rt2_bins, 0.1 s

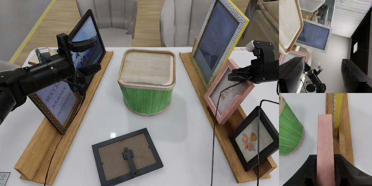R 509 -318 213, 60 31 -74, 18 -95 -26, 19. L 450 132 356, 70 -70 -14, 20 1 98, 54. Camera 3 6 706, 67 1 -75, 0 -100 -1

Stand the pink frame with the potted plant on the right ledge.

0 128 127 124 128 129 128 255 128 128 128 128 128 128 86
